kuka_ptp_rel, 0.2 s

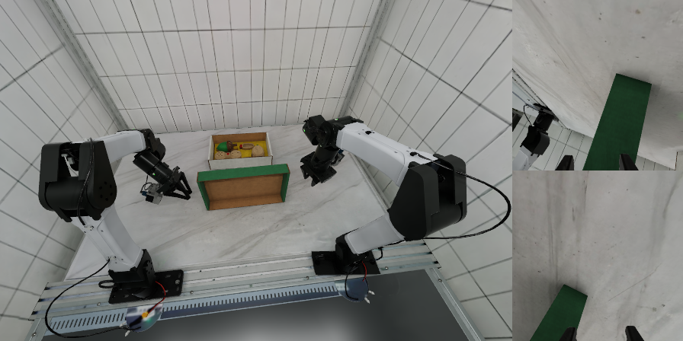R joints 20 79 66 -69 -1 76, 247 -240 129, 12 5 -99, -88 -47 -13, 32. L joints -2 104 74 -79 37 -92, 254 195 103, -28 -59 -76, 94 -1 -35, 29. Camera -164 -1 675, 66 -7 -75, -11 -99 0

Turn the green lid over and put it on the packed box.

R: PTP_REL {A1 -5.15, A2 7.02, A3 4.96, A4 -5.20, A5 -8.07, A6 1.99}
R: GRIP(33.1)
L: GRIP(29.4)
